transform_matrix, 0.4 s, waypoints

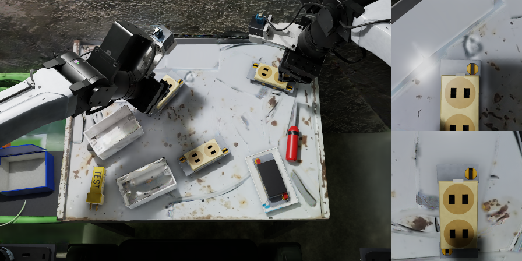R 389 -163 747, 9 24 -97, 94 -35 0, 62. L 350 107 738, 38 -32 -87, -64 -77 0, 58. Camera -1 -8 1504, 31 4 -95, 1 -100 -3
right matrix: 0.335 0.938 0.089 0.389 0.906 -0.346 0.245 -0.163 0.261 -0.001 -0.965 0.747; gripper: 0.062
left matrix: 0.667 -0.641 0.380 0.350 -0.557 -0.768 -0.317 0.107 0.495 -0.001 -0.869 0.738; gripper: 0.058

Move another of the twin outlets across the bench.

right matrix: 0.334 0.938 0.091 0.396 0.905 -0.346 0.248 -0.145 0.264 0.000 -0.965 0.680; gripper: 0.061
left gripper: 0.059
